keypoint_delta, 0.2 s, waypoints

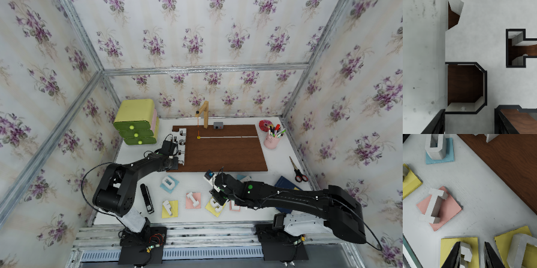R 43 764 295, -50 77 39, 62 1 78, 25. L -187 830 472, 0 89 45, 100 0 1, 55. Camera 866, -1 77 64, 100 2 0

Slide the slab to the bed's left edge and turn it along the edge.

R468503508479500472521500527 L500497500514500501486500500
